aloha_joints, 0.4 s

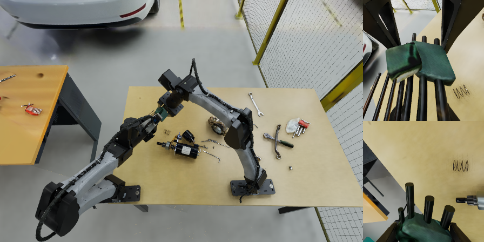R joints 47 125 128 -68 -11 88, 331 86 199, 15 43 -89, -60 -68 -42, 54. L joints -31 54 27 2 -1 31, 283 142 184, 78 -45 -43, -62 -62 -48, 42. Camera -185 38 957, 52 -3 -86, -5 -100 1
[-0.542, 0.940, 0.473, 0.027, -0.016, 0.549, 0.45, 0.817, 2.188, 2.229, -1.182, -0.187, 1.533, 0.58]

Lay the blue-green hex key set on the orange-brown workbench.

[-0.549, 0.940, 0.490, 0.013, -0.022, 0.546, 0.90, 0.819, 2.187, 2.223, -1.190, -0.191, 1.525, 0.15]
